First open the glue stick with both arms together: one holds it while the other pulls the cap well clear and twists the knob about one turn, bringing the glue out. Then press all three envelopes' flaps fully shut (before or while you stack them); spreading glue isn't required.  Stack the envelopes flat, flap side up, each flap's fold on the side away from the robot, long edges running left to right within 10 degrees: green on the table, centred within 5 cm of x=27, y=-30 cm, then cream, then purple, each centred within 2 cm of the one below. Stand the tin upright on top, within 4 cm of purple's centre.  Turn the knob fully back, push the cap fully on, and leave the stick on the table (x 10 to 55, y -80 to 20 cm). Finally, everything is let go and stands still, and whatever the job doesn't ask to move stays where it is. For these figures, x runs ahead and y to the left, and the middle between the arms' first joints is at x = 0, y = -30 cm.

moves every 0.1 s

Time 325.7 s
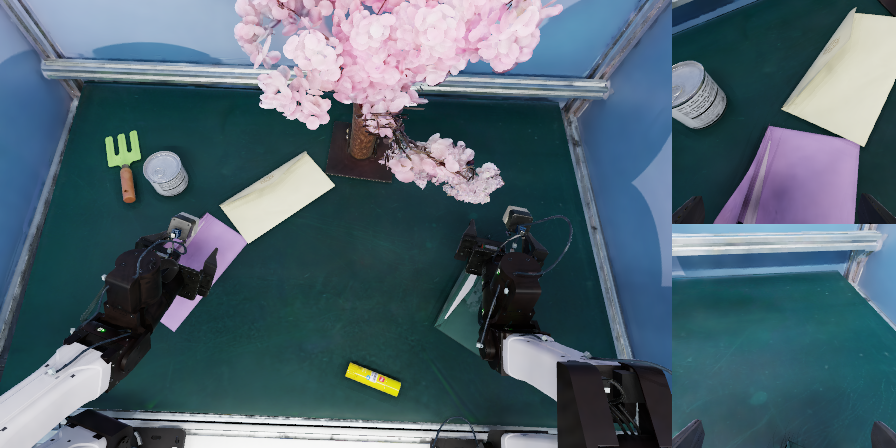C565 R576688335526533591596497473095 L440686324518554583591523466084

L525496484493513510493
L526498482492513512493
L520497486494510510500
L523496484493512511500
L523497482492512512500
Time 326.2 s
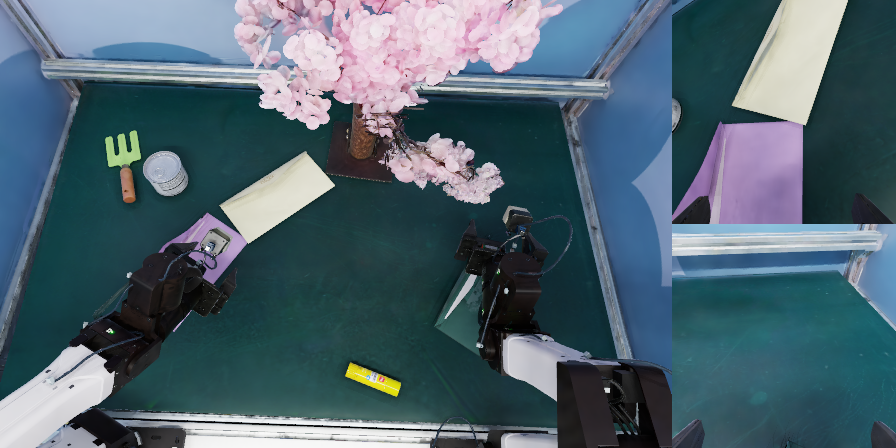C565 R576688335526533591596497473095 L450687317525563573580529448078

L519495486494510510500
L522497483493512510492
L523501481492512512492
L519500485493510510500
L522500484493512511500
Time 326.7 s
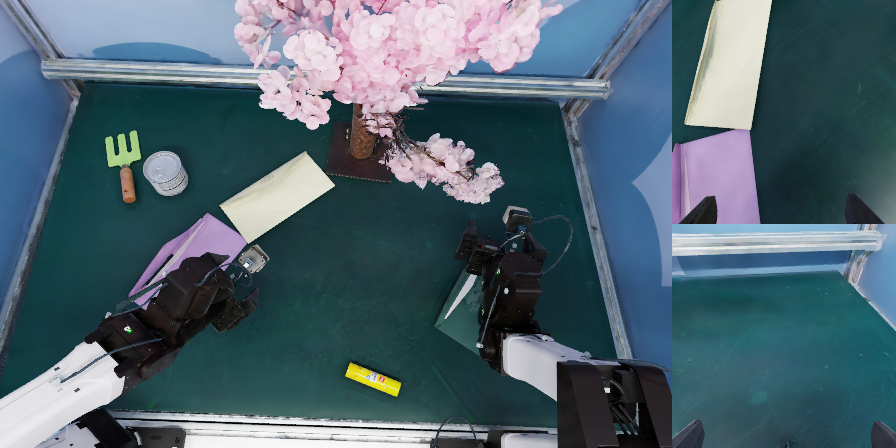C565 R576688335526533591596497473095 L461686309531572563566532432071

L522501481492513513500
L519500485494510511500
L522499483493512511493
L523500481492513513493
L518500486493510511500
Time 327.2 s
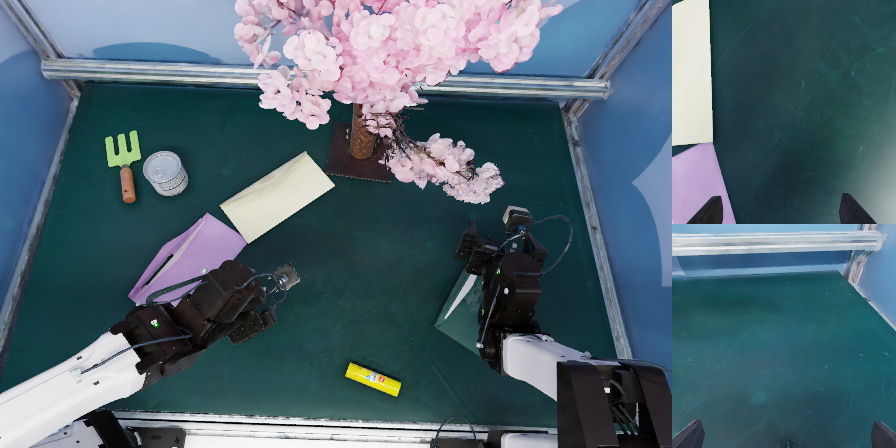C565 R576688335526533591596497473095 L472686302531581550548532418064

L521500483493512511500
L522501480492513513500
L518500483493511510500
L522500481492513511494
L522502478491514512494
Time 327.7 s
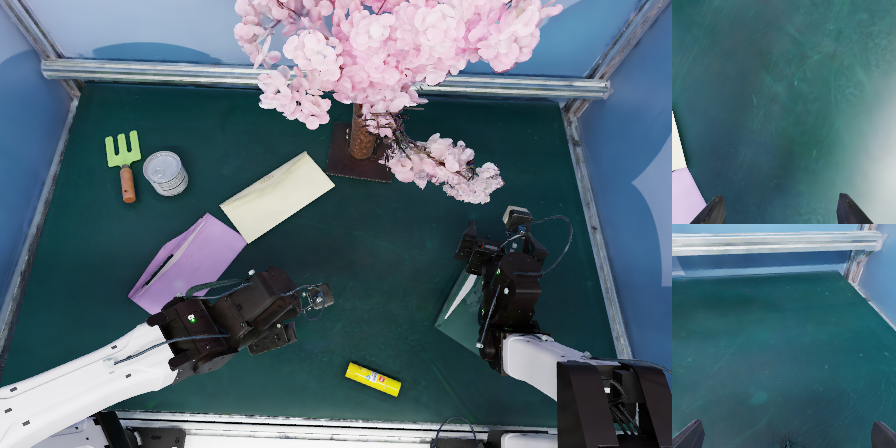C565 R576688335526533591596497473095 L481686295528588539531531410060

L519501483492512510500
L522501479492514511500
L522501476490515513500
L518501482492512511500
L520502478491513511500
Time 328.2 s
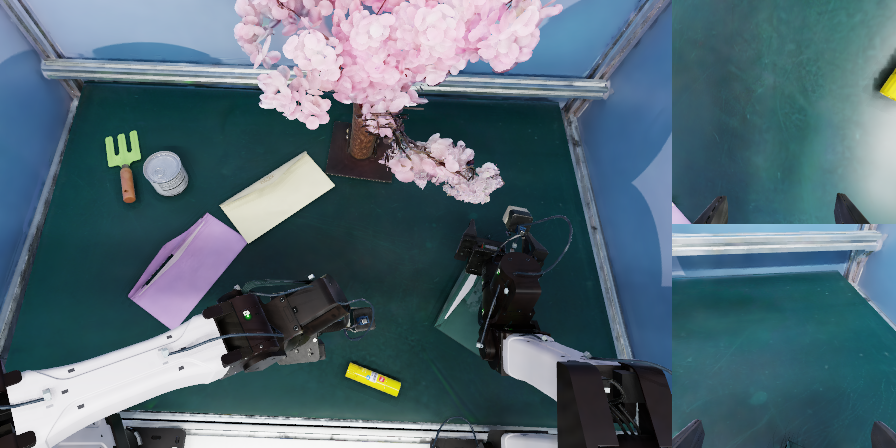C565 R576688335526533591596497473095 L493686288524593527511525404059

L519503475490515513500
L516502481492512511500
L520503477491514512500
L518504474489515514500
L515502481491512512500
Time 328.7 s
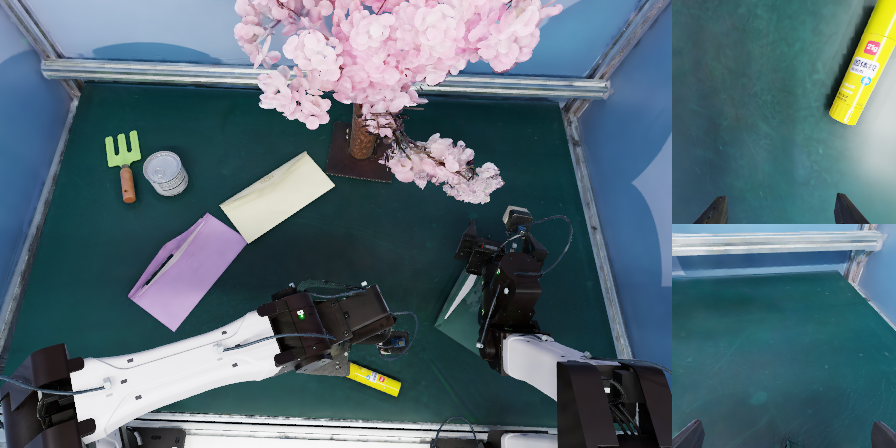C565 R576688335526533591596497473095 L504686282517597516492518402059

L513507478490514512500
L508509479491513513500
L510510479491513513500
L506508483493510510500
L500508484493508509500
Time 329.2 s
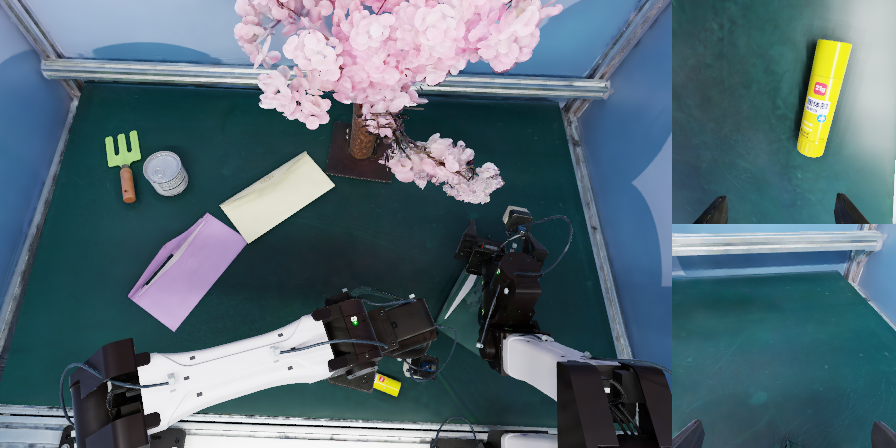C565 R576688335526533591596497473095 L511689276509599507476509403059

L499507488493507508500
L502507489494507508500
L502508488494507508500
L500508488495506508500
L499507489495506507500
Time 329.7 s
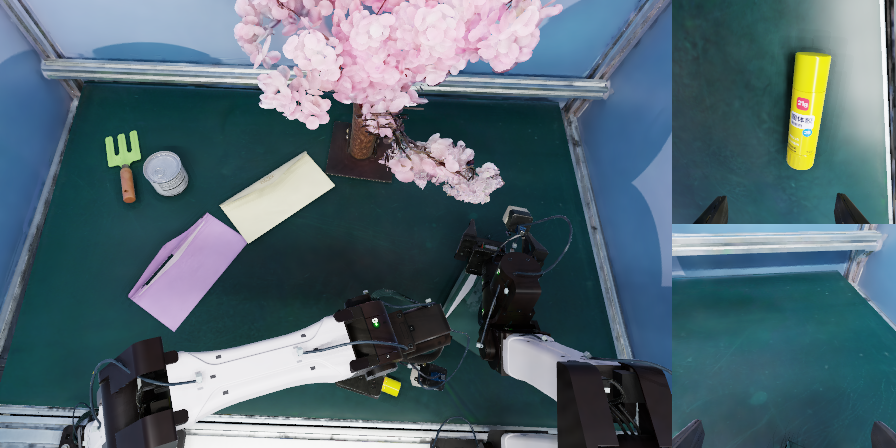C565 R576688335526533591596497473095 L514691273504600503469504405059

L499506490495505507500
L500507490495505507500
L498506491495504506500
L495505491496503506500
L493503493497502505500
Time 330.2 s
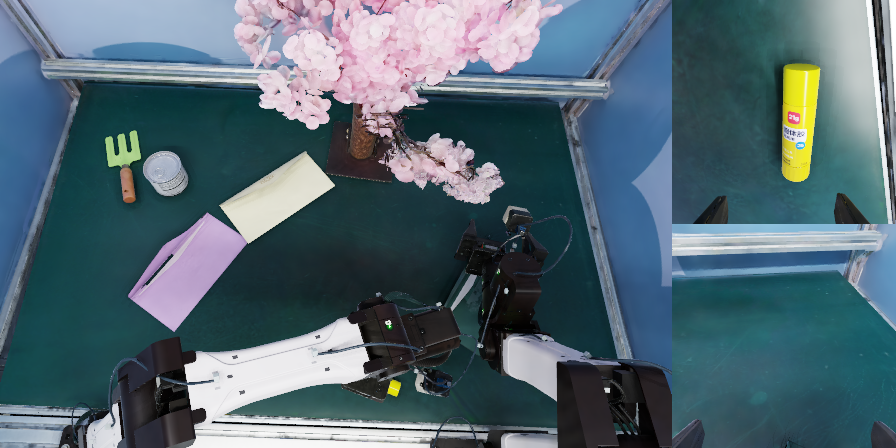C565 R576688335526533591596497473095 L516692272501600501466501406059

L494502494497502504500
L494502494497502504500
L494502495497501504500
L494502495497501504500
L494502495497501504500
L494502495497501504500
L494502495497501504500
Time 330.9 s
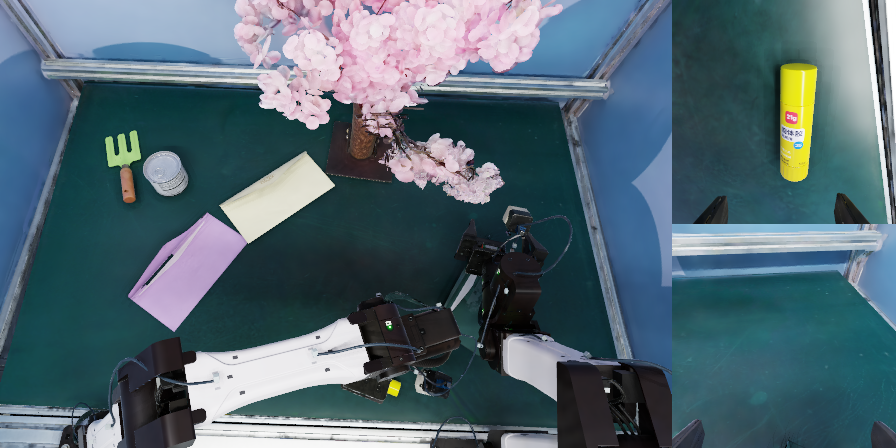C565 R576688335526533591596497473095 L516692272501600500465501406059

L494502495498501504500
L495502496498501504500
L497502497499501503500
L498501498
L498501498
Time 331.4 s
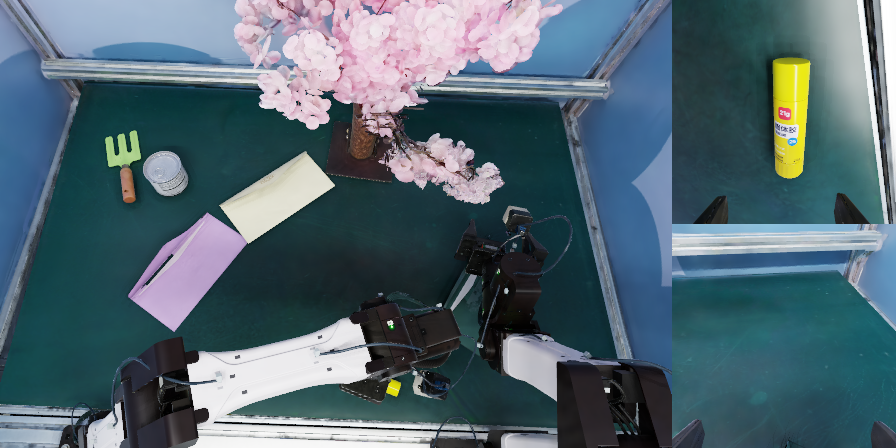C565 R576688335526533591596497473095 L515692271499600499464499407059

L498501498
L499501498
L499501498
L499501498
L498501498
L498501498
L499501498
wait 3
L503515496
L508529494
L509533493
L506535495
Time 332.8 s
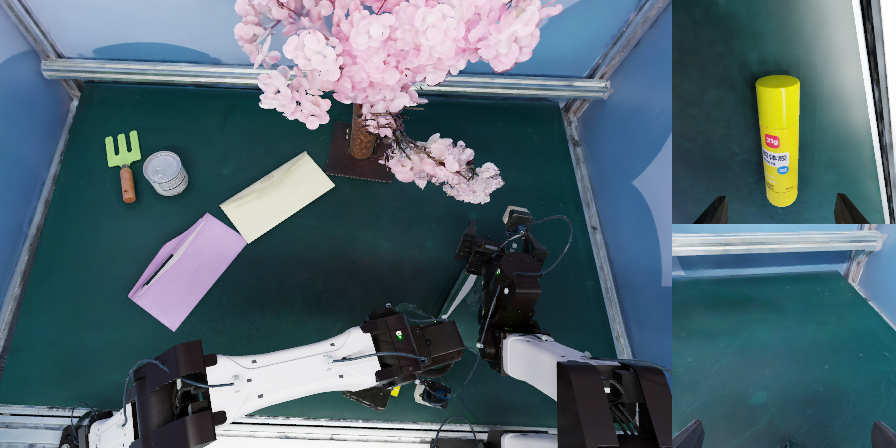C565 R576688335526533591596497473095 L516699268496600499462497408059

L504531499
L504527502
L504526502
L503522502500498498491
L502518501500498498491
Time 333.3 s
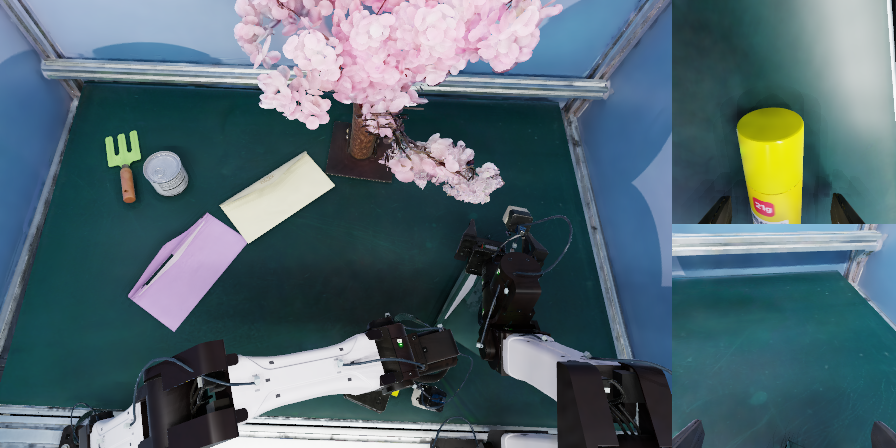C565 R576688335526533591596497473095 L516708268496600499462497408052

L502512501500498498460
L501508501500498499460
L500506501500498500467
L499506501500498500476
L499506501500498500476
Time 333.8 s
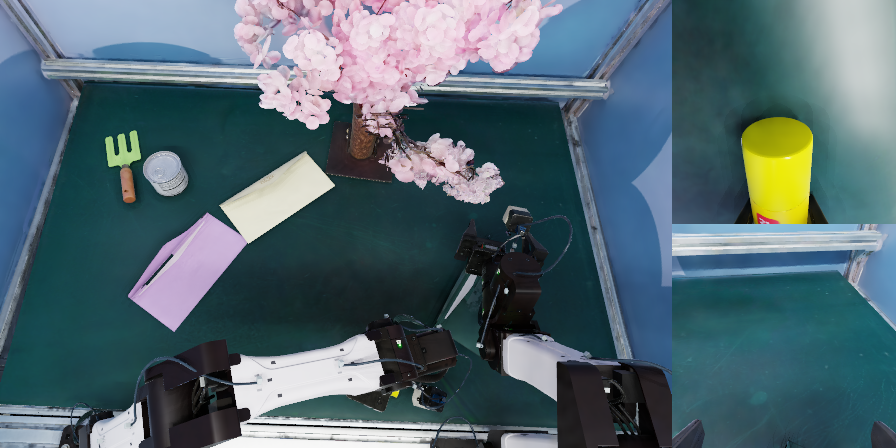C565 R576688335526533591596497473095 L517709268497600499462498408024

L499506501500498500476
R490482495502492501492 L498490502499499499490
R481463490504484502492 L497474503499499498490
R468455482506477503488 L493457506497500493490
R459460476506474503492 L490442510495502487490
R453487472500475502487 L485437516494503482490
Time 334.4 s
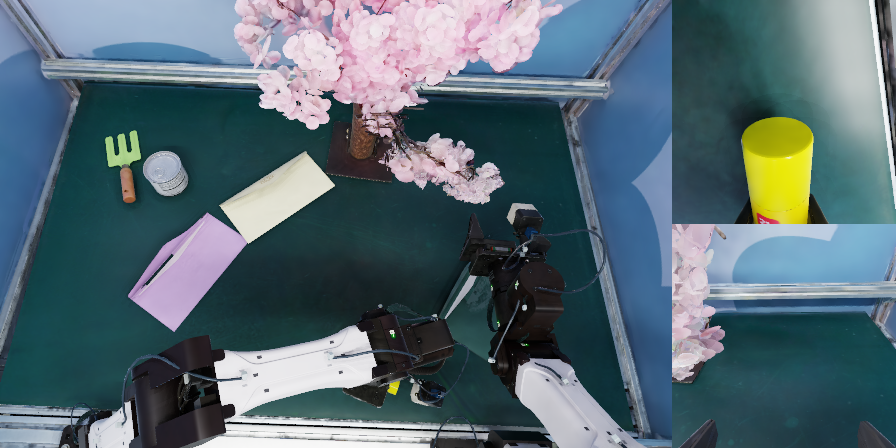C565 R567671331507522597600502493077 L515701270502600495462496408024

R452505471497476502491 L480441517493504481490
R454509473497478501500 L480454514493505482490
R456504474499480501492 L480466513493506483490
R457498475502481502492 L479471515493507482490
R458496475503482502495 L480471517493507480490
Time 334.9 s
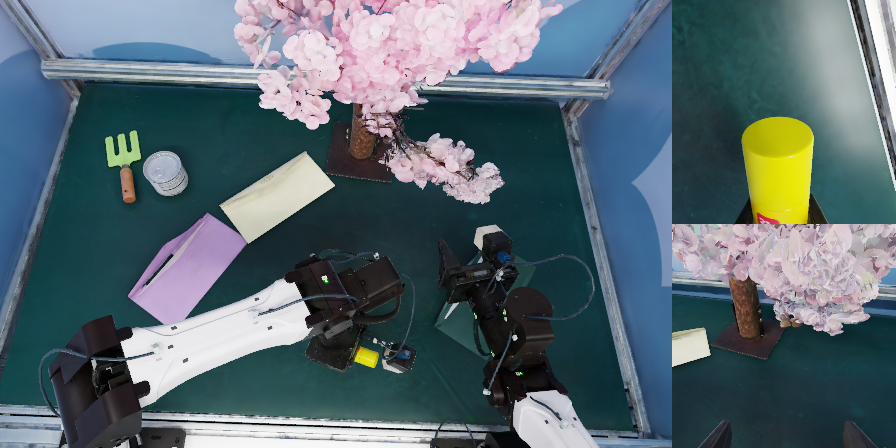C565 R549671321480521596598505519063 L505689279518597484460492409024

R459497474503482502491 L480469519494507478490
R459495474503482502491 L480468519495508477490
R461495475503482502500 L480469517495509477490
R461495475503483502492 L479469517495509477490
R461496475503483502492 L478470516495509477490
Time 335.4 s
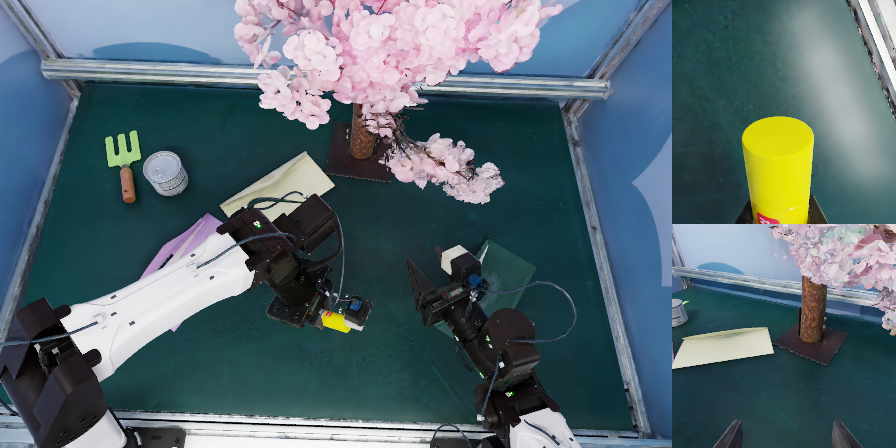C565 R533669312457516589590505542049 L495682291538589474456493411024

R461495475503483502495 L478470514494509478490
R462492475504483503500 L476470511494509479490
R462489475505483504500 L476468511494509478490
R463488475506484504500 L478468512494509478490
R463488475506484504500 L487475505495508483490
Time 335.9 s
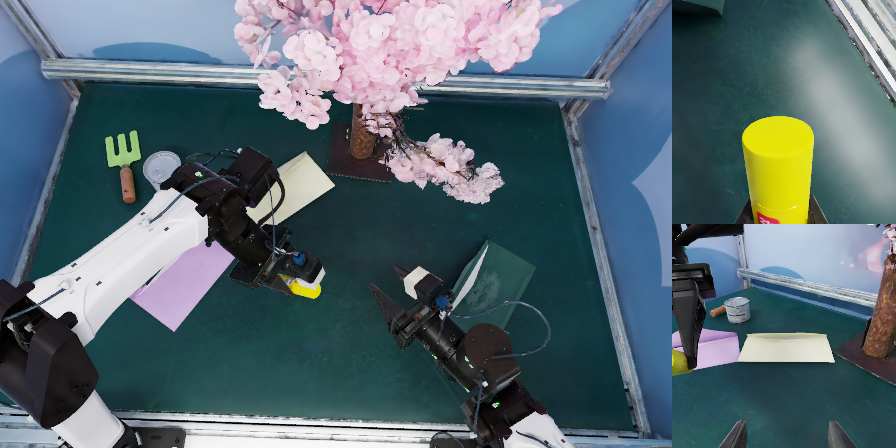C565 R517667303437512577578505563046 L484674301554577466450497413024

R463489476506484504500 L495484496495506489490
R466488478506485504500 L501489489496505493490
R476489485505489504500 L503489490497503494490
R480485487505491504500 L503490493498502495490
R482484488505492504500 L503491494498502496490
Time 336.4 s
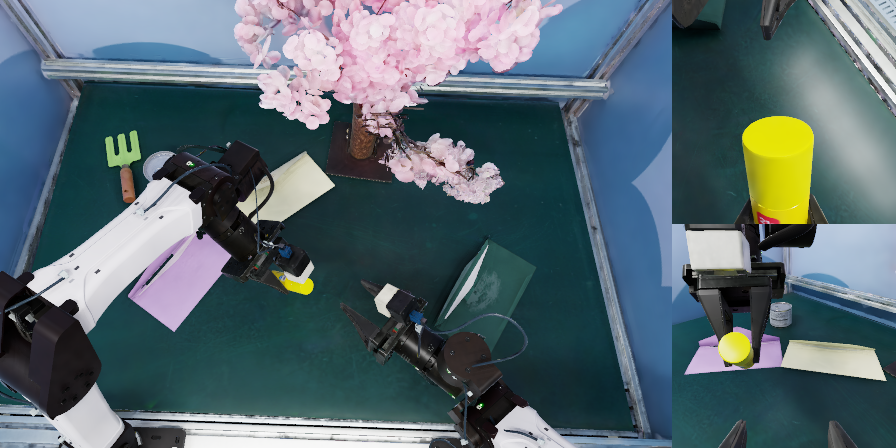C565 R506667296425509565566504575046 L483673301556574463447497415024

R481483488505492504500 L503491494498501496490
R483484491505493504500 L503492495498501497490
R485482494505494504500 L503492495498501497490
R487481495505495504500 L503492495498501497490
R488481495505495504500 L503492495498501497490
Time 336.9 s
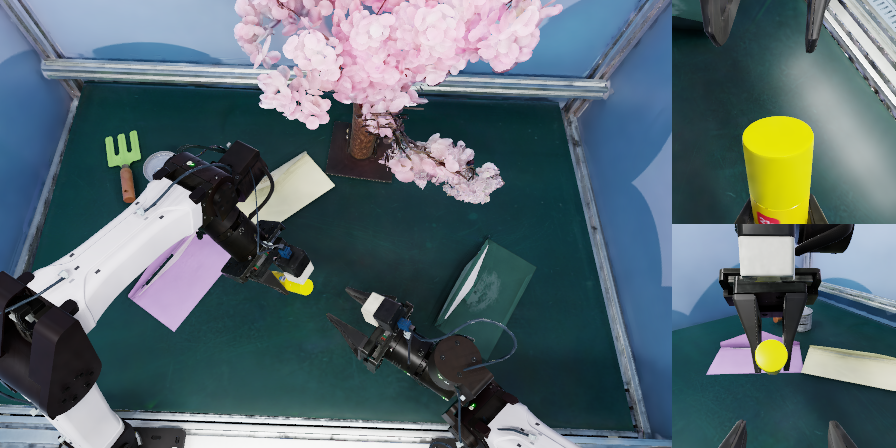C565 R500666292420507559560504580046 L483673301556574462447497415024

R488482495505495504500 L503492496499501496490
R488484495504495503500 L503492496499501496490
R489484495504496503500 L503492496499501497490
R492485497504497503500 L503492496498500497490
R494487499504498503500 L503492496498500497490
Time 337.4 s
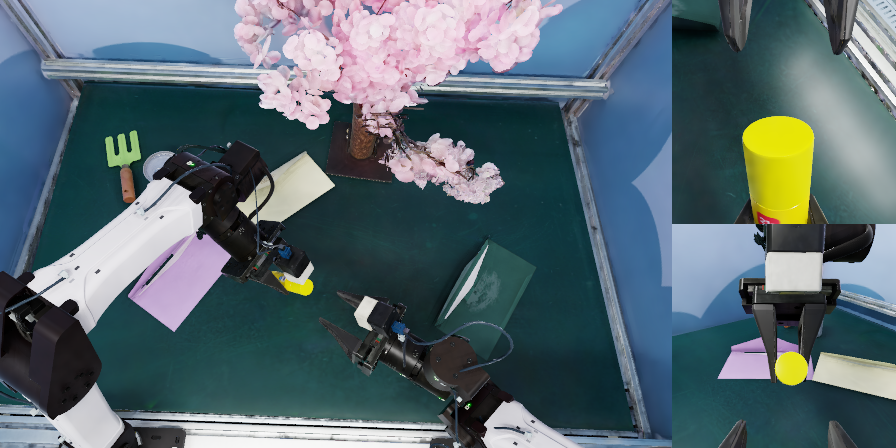C565 R498665291417505556556504583046 L483673301556574462446497416024

R496488500504499503500 L503492496498500497490
R496487500504499503500 L503492496498500497490
R497487500503499502500 L503492496498500497490
R497488500503499502500 L502493496499500497490
R497489500503499502500 L502494497
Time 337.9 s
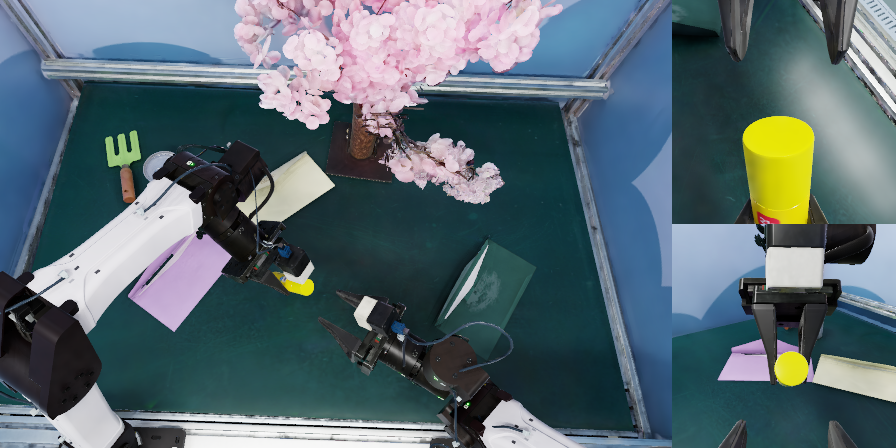C565 R497664291417504556556503583046 L483672300557572461446497416024

R497489500503499502500 L501496497
R497489500503499502500 L500496498
R497489500503499502500 L500496498
R497489500503499502500 L500497498
R497489500503499502500 L500497498
R498490500502500502500 L500497498
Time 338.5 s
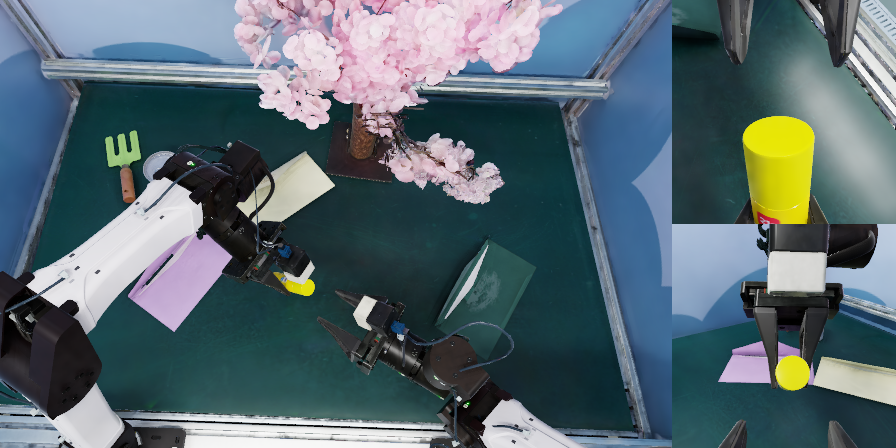C565 R497663291417503555555503583046 L484672300557572461446497416024

R498492500 L499497498
R499495499 L499497499
R500496500 L499497498
R500497500 L499497499
R500497500 L499497499
R500497500 L499497498
R500496500 L499497499
R500497500 L499497499
R501497500 L499497499
R501497500 L499497499
R501497501 L499497499
R501497501 L499497499
R490498509 L499497499
R478499518 L499497499
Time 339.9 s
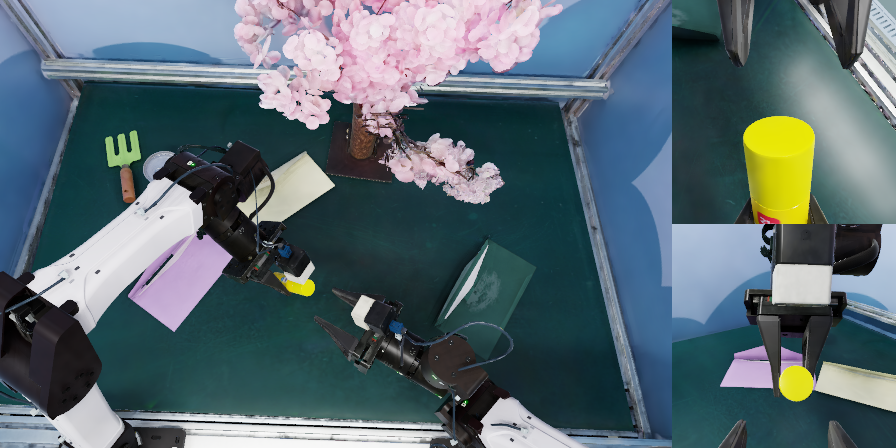C565 R495662291416502554554503584046 L484672300558572461446497416024

R473500522 L499497499
R476499520 L499498499
R485493513503502503500
R489492510503502503500
R495496506
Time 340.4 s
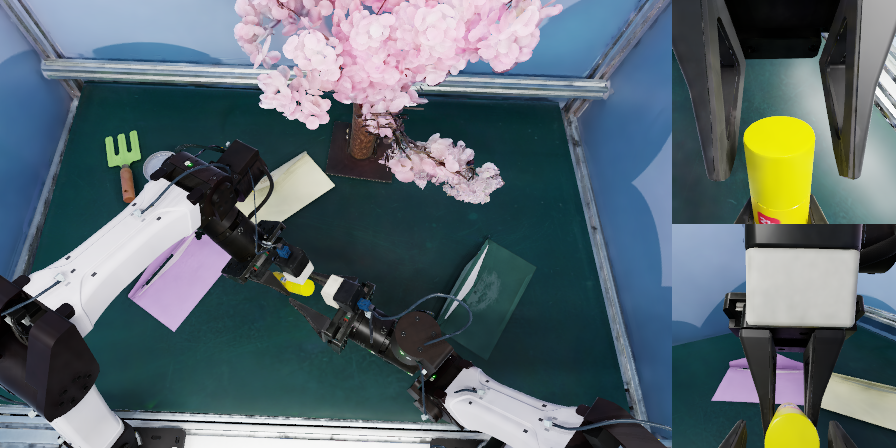C565 R486663298416502554554502584046 L484671300558572461446498416024

R499498504
R501500503500502500460
R501501503500501499460
R501501502500501499476
R501501502500501499478
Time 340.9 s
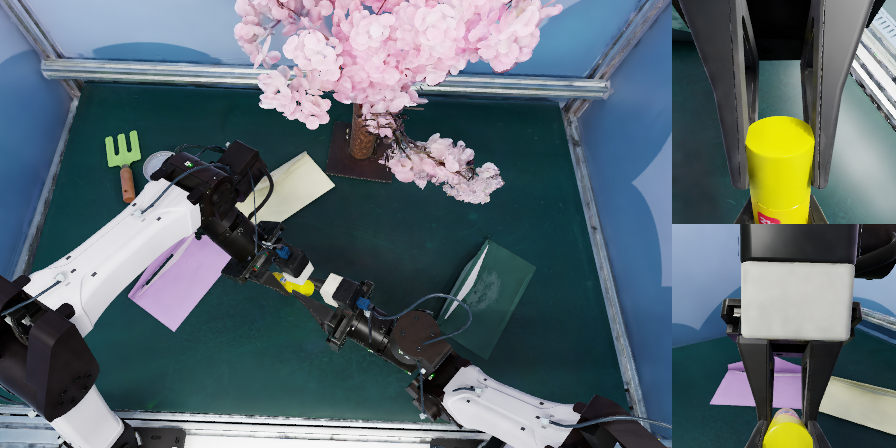C565 R486662298416501554554502584023 L483671299558572461446498416024

R501501502500501500478
R501501502500501500478
R505496500 L497504502
R510490497 L494508504
R515485495 L492511505
R518480493 L488514508
R522475491 L483518513503500503490
R523477490 L485519512503501503490
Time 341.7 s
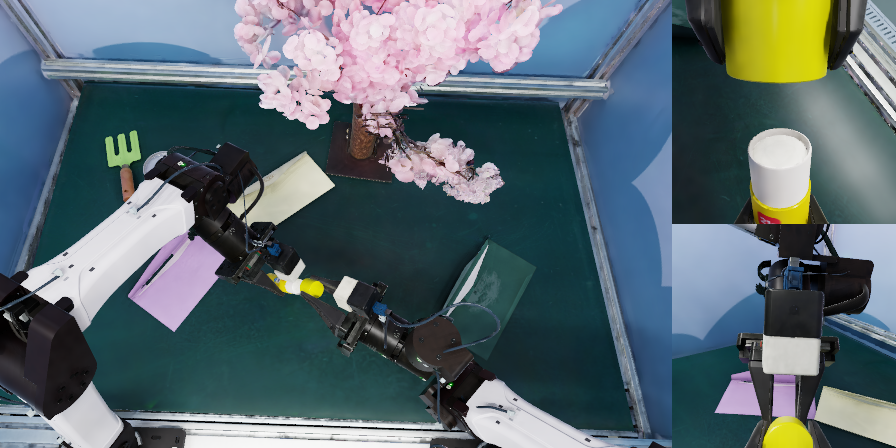C565 R491652295416496554554501584023 L481672300560569460447497415024

R523488490497501497490 L492516508503502502490
R522497490494501494490 L495514507502502502490
R516521489490501487490 L497513506501502503490
R509541486487501482490 L498511507501501503490
R504548489486501481490 L498511507501501503490
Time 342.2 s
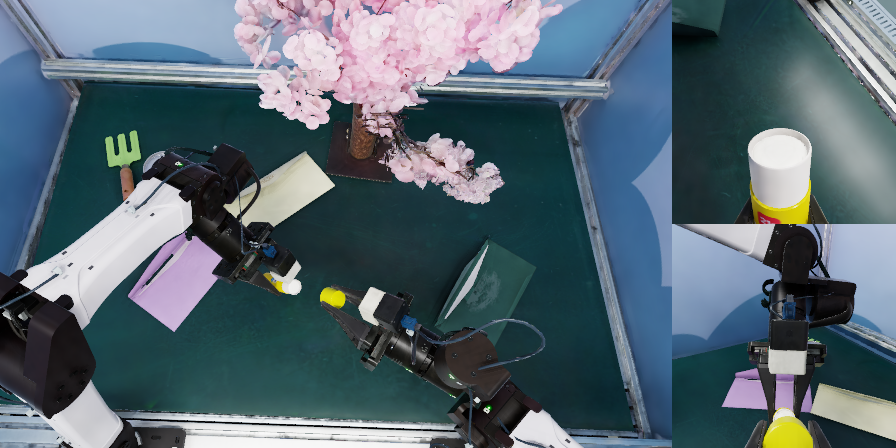C565 R497649289416502554554500584023 L480673300560569460446498416024

R504556488485501479490 L498511507501501503490
R506557487486502478490 L498511507501501503490
R507549488488503481490 L498511507501501503490
R508550487489503480490 L498511507501501503490
R510553486488504479490 L498512507500501503490
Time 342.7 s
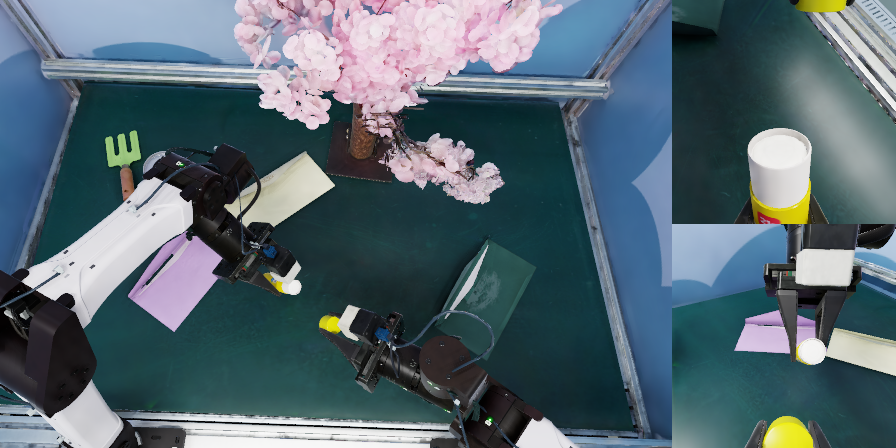C565 R496664283418526551553502585024 L480674300559570460446498416024

R510548488490504481490 L498510506
R511550488489504480490 L499505505489486509490
R511553489489504479490 L499500505478472515490
R511549491489504481490 L499500504476470515490
R511550493489504481490 L500499504471464518490
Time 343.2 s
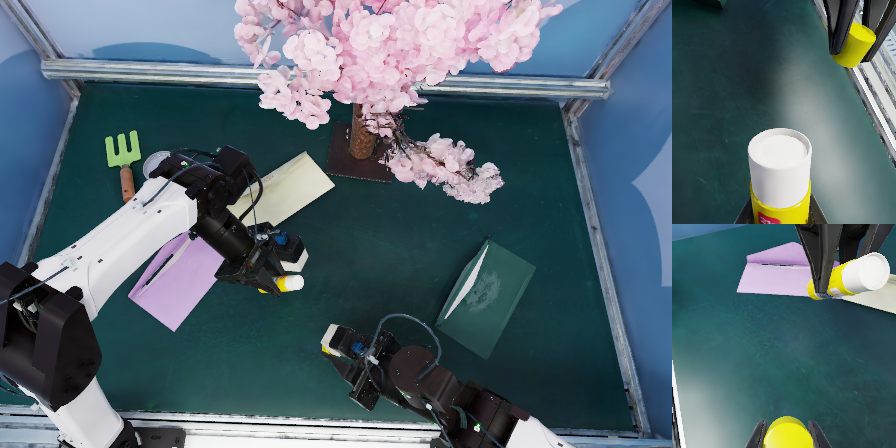C565 R497678278425547547553500585024 L479676301558570459461480410024

R511551495489504481490 L500499504467459521490
R509544496490504483490 L500499503470464518490
R509545497491504484490 L500499503468461520490
R507544499492503487490 L500499503465457521490
R506536500494503490490 L500499503469463519490
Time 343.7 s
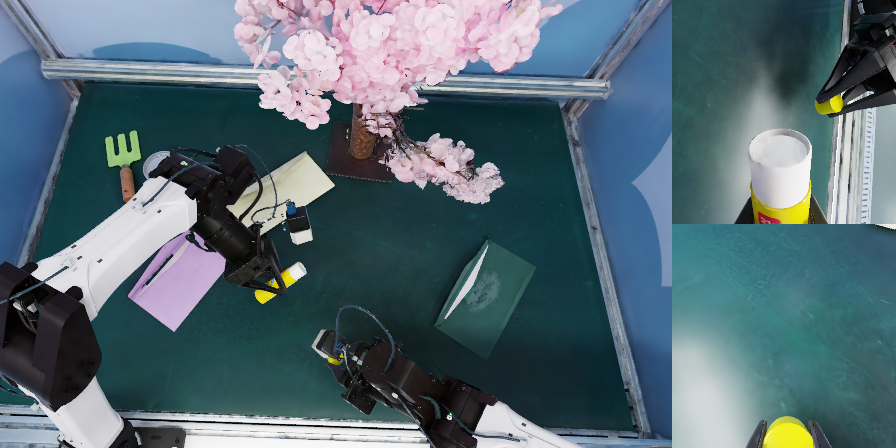C565 R499696276439568540554499584024 L480676302559570459516440421024

R505535500496503493490 L499499503466459521490
R505533501498503497490 L499499503461454523490
R505533500499502498490 L499499503456447526490
R506529499 L499500503453444528490
R503514501 L499500502451443529490
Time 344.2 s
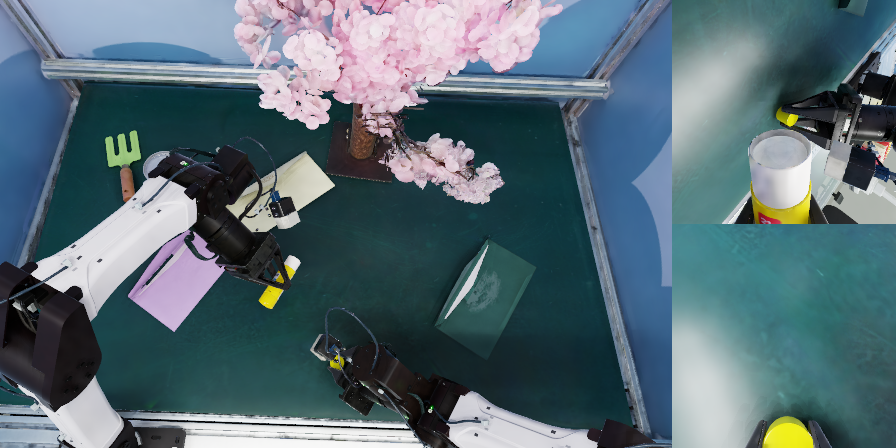C565 R500708276442572538554499584024 L480676303560569460567429479024

R502507502 L499499502451442529490
R504505501500502500522 L499499502450442529490
R506508499499502498522 L499499501450441530490
R508495498499501497518 L499499501451443529490
R509480498499501496500 L499499501453444528490
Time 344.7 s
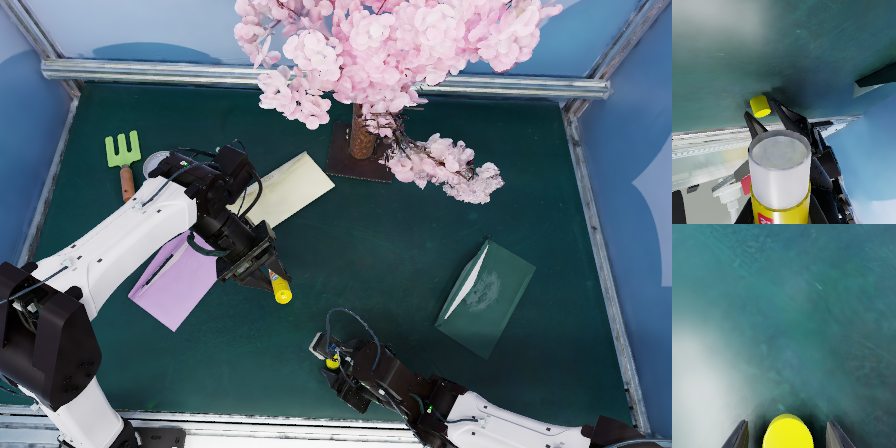C565 R498706277440570539555499584044 L480677304561570461573470561024

R508477498500501496500 L500499501463456522490
R506471500501499496500 L500499501476471515490
R510477498501497491500 L500499501487484508490
R512477497501496489500 L500499501494491505490
R507473504502495489500 L500498500497495503490
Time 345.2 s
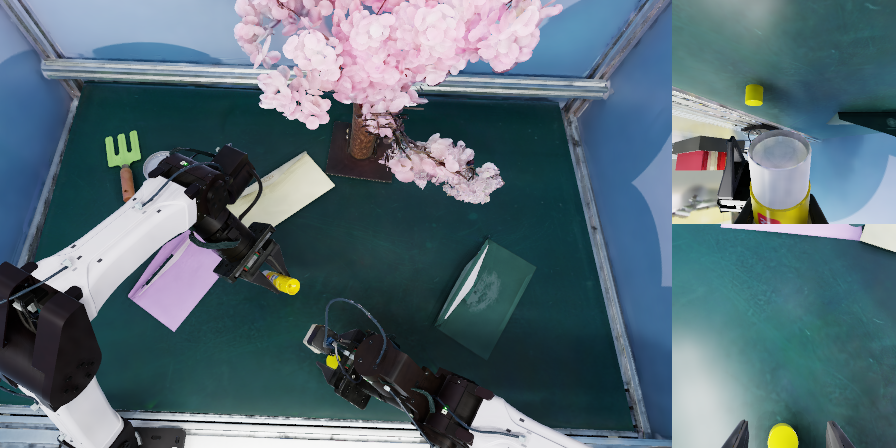C565 R496689278438566541552495586044 L479678304560570462554498584024

R504474509503494489500 L500498500498497502490
R501477512503493488500
R498482516503493488500
R494485518502492488500
R493487519502492489500
